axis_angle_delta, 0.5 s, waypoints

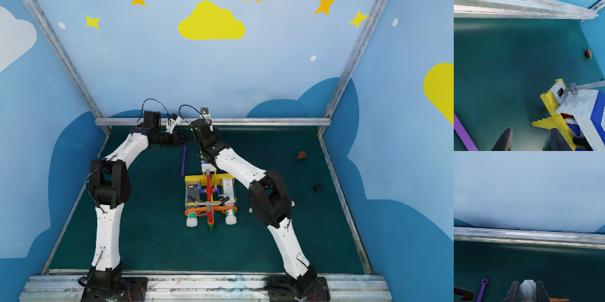R 563 19 211, 93 8 -35, 7 -100 -2, 14. L 571 116 114, 35 -76 -55, -45 -65 61, 35. Camera -99 -61 871, 63 -1 -78, -1 -100 0

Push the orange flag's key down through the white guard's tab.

right position: -0.1 -0.3 -0.9; rotation: -0.46 0.87 -0.17 1.3; gripper: 0.0
left position: 0.0 0.0 0.1; rotation: -0.16 -0.62 -0.77 0.8; gripper: 3.4
